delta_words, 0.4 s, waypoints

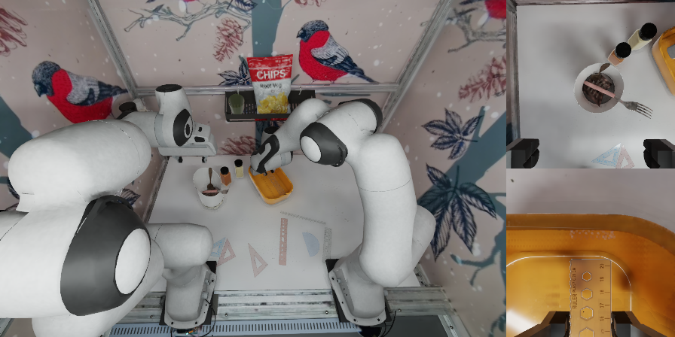R 76 856 713, 0 100 0, 90 0 43, 30. L -233 571 539, 0 100 -1, 100 0 -1, 78. Camera 894, -1 76 65, 100 1 0

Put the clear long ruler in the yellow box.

R right 0 tipaway 0 open 14 L open 1
